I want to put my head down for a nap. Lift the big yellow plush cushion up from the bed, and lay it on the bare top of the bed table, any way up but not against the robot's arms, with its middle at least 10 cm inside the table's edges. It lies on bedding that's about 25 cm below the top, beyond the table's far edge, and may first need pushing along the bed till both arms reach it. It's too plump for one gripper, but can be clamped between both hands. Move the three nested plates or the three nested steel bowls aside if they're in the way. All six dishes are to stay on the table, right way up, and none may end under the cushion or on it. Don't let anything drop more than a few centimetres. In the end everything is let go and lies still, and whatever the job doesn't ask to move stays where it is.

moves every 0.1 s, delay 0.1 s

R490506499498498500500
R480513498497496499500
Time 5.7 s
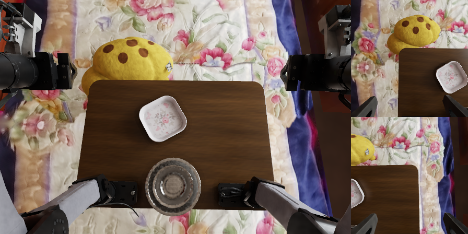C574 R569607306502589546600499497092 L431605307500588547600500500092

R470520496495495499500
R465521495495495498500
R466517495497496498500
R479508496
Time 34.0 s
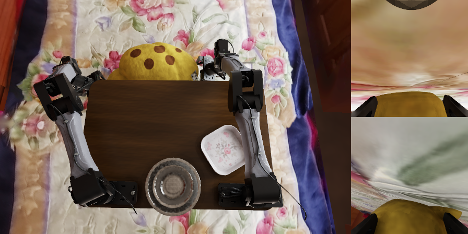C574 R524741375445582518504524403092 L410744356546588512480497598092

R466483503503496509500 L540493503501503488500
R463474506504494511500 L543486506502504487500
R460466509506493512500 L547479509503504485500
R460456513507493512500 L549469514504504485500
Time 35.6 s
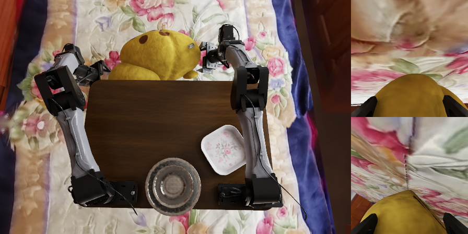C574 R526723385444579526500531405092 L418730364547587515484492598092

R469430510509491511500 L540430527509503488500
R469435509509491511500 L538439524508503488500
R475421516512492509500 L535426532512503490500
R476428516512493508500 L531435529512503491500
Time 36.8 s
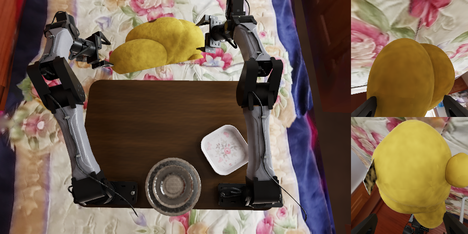C574 R522689392437570534501544410092 L428697377552581525487479597092

R490424488506496504500 L512425490504501496500
R489424482505496504500 L510429482503501496500
R486431471503495503500 L508437467500500495500
R484438464501495503500 L506446456497500494500
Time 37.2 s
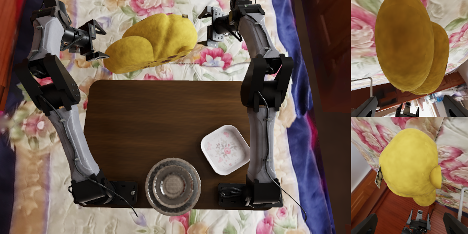C574 R522674388437570533501544410092 L429679375552581528487476596092

R484449460500495503500 L503458451496500494500
R482455460501494503500 L498464452497499495500
R480461461501494503500 L498470454498500495500
R478465462502494503500 L500472454499500496500
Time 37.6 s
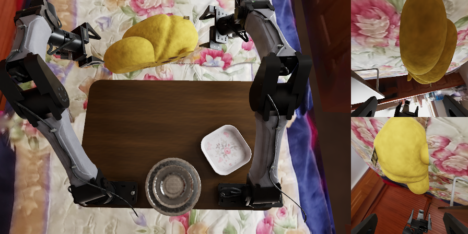C574 R522665377436571529502539408092 L428670361554581523483483597092

R478467461502493503500 L501474454500501496500
R479468462503494503500 L502475454500501496500
R481469464504494503500 L500477455501501496500
R482470464504494503500 L500480453500500496500
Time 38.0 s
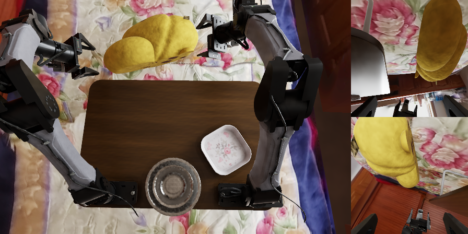C574 R519662364436573523505533406092 L426666348555581521481488597092

R483472466505495503500 L500483451500500496500
R483475466505495503500 L501485450500500496500
R483477465505495503500 L501486450500500496500
R483478467506495503500 L502487450499500496500
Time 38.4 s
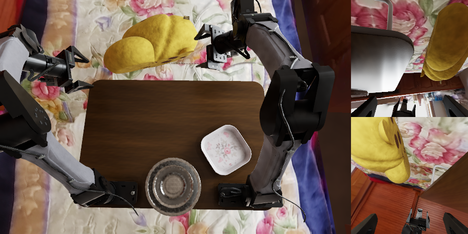C574 R517660352436574517507528404092 L423664334555581520477491597092

R483480467506495503500 L502489450499500497500
R484482468506495503500 L503491449499500497500
R485483468505495502500 L503493448498500497500
R485485468505496502500 L503494447498500497500
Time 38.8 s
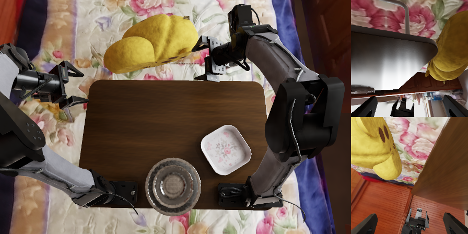C574 R515659340435575513510526404092 L421663320556580520473494596092

R485487467505496502500 L503496446498501498500
R486489466505496502500 L504497445497501498500
R487492468505497501500 L503500445497501499500
R489495470505498501500 L502503446497501499500
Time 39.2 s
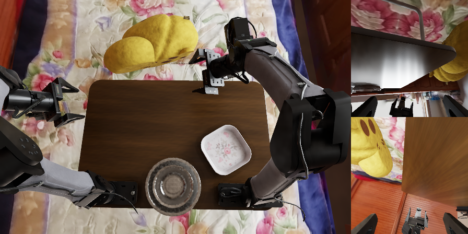C574 R512659329435576509514523404092 L418664306556580521470497595092

R491497473505499500500 L503505449497502499500
R493504476505499499500 L503510451497502500500
R494509478505500498500 L503514454497503501500
R494506485505500499500 L505511464498504501500
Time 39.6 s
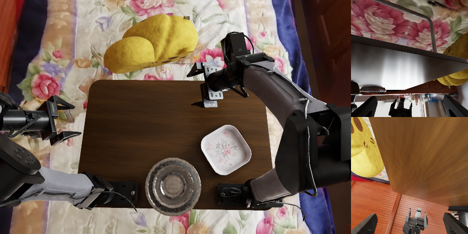C574 R511663318437577506516522404092 L416667293556580520466500594092

R495508490505501499500 L503514473499504502500
R495508497506501500500 L503516481501504503500
R495509496506501500500 L502518483501503503500
R494504498506500501500 L502514487501503503500
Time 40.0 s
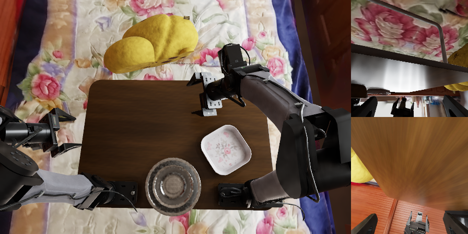C574 R512669313439579505517520403092 L415673284556581518467503594092

R495503501506501501500 L500513491501503503500
R496503503506501500500 L501513493501503503500
R497505502505501500500 L501514493500503502500
R498506502504501500500 L502514493
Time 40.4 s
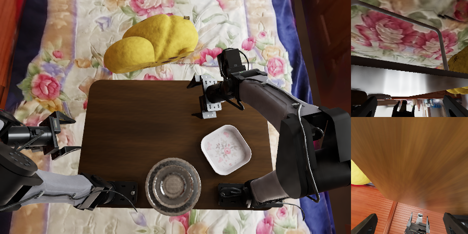C574 R512671313440579507517521404092 L414675284553583518467500594092

R498507501504501500500 L502515493500502501500
R498509501503501499500 L503514493
R499511501 L503514493500502501500
R498509501 L504512493
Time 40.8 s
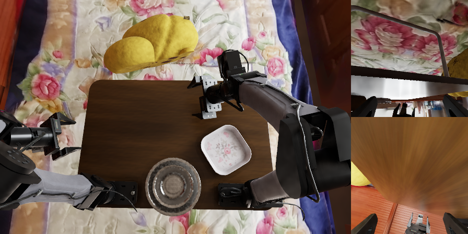C574 R512673314440580509517523404092 L413678284551584518467499595092

R498507499 L505509493
R498505499 L506507492
R497504499 L507506493
R497504499 L508505492
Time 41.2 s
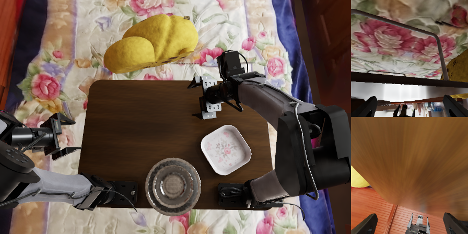C574 R513674314441580509516523404092 L412679284550585518468498595092

R497504499 L508505492
R497502499 L507504493
R497500500 L503502497
R497499500
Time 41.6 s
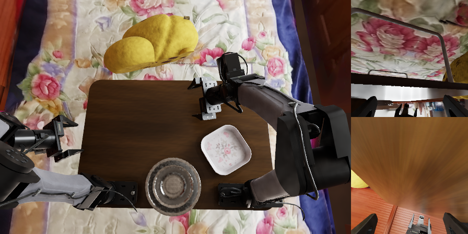C574 R513675314441580510516524404092 L414680282551584517469500595092

R498499500
hold
hold
hold
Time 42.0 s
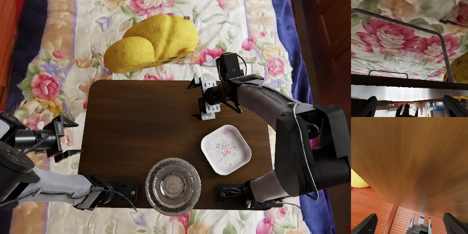C574 R512675314441580510516524404092 L414680282551584517469499595092

R502489503 L500488502501502502500
R503480507 L499477505503505504500
R508465517 L499457512507510509500
R513453526501501500500 L498439517511514512500
R520458532501502500500 L502436524513517513500
R527471531 L509444524511517512500
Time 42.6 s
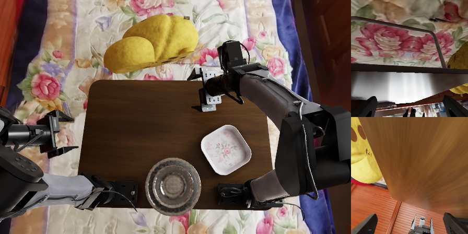C574 R513666321441579514514527405092 L411671286544587520478489597092

R525487520496501500500 L514460517507514507500
R525499520494500500500 L516471518506512507500
R525503521494500501500 L515476522507511508500
R526501529496501502500 L516477528509512510500
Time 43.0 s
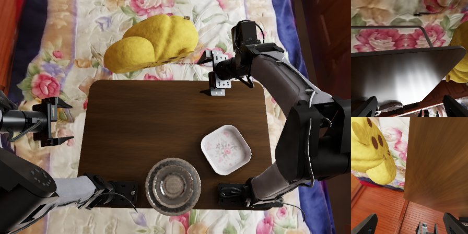C574 R520661332442580516511527404092 L415662292540589521494480598092

R527499532498501503500 L515480536512511511500
R527498531498501503500 L513484542514510513500
R526499531498501504500 L512488547515509514500
R526502530497501504500 L512490550516509514500
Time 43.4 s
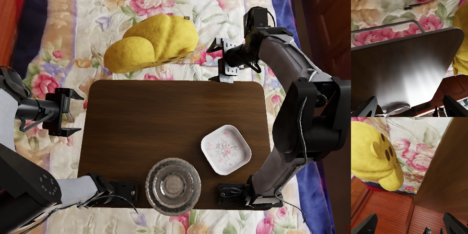C574 R529662344444580519506527404092 L423660300537591519512475596092

R526505529497501504500 L512491551517508514500
R526507528496501504500 L512491551517508513500
R525513525496501504500 L513493552516508512500
R524518524496501504500 L514494552516508512500
